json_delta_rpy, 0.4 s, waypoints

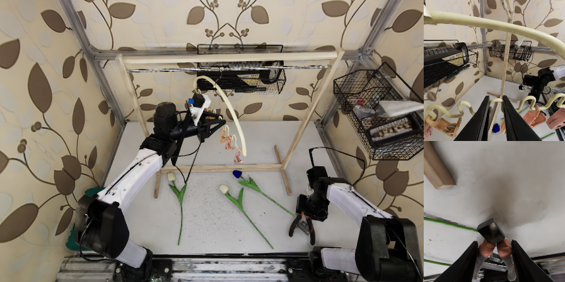R 192 -312 42, 1 1 -100, -35 -94 -1, 54. L 379 30 389, 36 -93 -4, -93 -37 6, 23. Camera -125 53 892, 64 1 -77, 0 -100 -1

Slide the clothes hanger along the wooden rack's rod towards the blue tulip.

{"right": {"position": {"x": -32.4, "y": 88.7, "z": 17.3}, "rotation": {"roll": 0.2, "pitch": 1.1, "yaw": -5.8}, "grip": 0.33}, "left": {"position": {"x": 9.6, "y": -133.4, "z": 9.2}, "rotation": {"roll": 0.0, "pitch": -2.9, "yaw": 16.6}, "grip": 0.18}}
